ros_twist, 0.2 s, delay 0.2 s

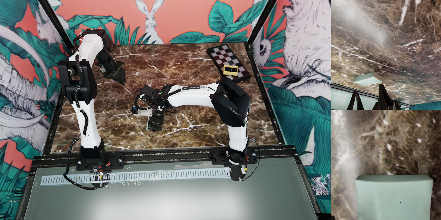R 182 62 46, 2 25 -97, 99 -12 -1, 95. L 356 202 127, -28 -40 -87, 80 -60 3, 16. Camera -182 27 844, 47 -3 -88, -5 -100 1

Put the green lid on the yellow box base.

right_twist: {linear: {x: 0.000, y: 0.001, z: -0.001}, angular: {x: 0.00, y: 0.00, z: 0.00}}
right_gripper: {position: 0.096}
left_twist: {linear: {x: 0.000, y: 0.000, z: 0.000}, angular: {x: 0.00, y: 0.00, z: 0.00}}
left_gripper: {position: 0.016}
